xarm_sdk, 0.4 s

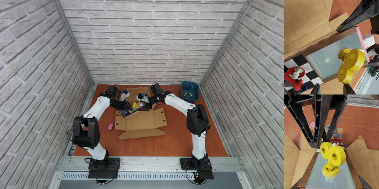R 361 77 169, -6 83 -55, 99 10 4, 68. L 336 148 172, 14 -70 -70, -39 -69 61, 29. Camera -124 64 901, 63 -1 -78, 0 -100 1
right.set_servo_cartesian([360.5, 76.9, 169.4, 176.0, -56.6, 99.0])
right.set_gripper_position(615)
left.set_servo_cartesian([335.8, 147.8, 172.1, 139.0, -21.7, -12.0])
left.set_gripper_position(259)

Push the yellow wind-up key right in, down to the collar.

right.set_servo_cartesian([359.7, 72.9, 140.9, 179.7, -52.1, 95.3])
right.set_gripper_position(520)
left.set_servo_cartesian([339.4, 146.1, 186.4, 134.9, -28.3, -7.1])
left.set_gripper_position(261)
